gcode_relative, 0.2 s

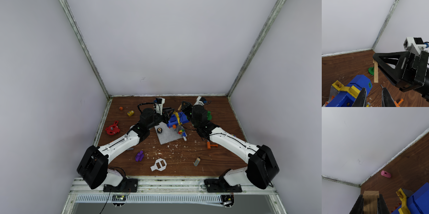R 412 -89 290, 95 23 -21, -4 -58 -82, 19. L 354 -2 301, 65 -76 -9, -67 -62 40, 23. Camera -130 49 910, 64 2 -77, 0 -100 -2

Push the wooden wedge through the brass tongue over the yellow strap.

T1 G91 G1 X-0.4 Y3.9 Z0.4 A0.4 B-0.2 C0.5 S6.2
T2 G91 G1 X0.0 Y0.0 Z0.0 A0.0 B0.0 C0.0 S23.6
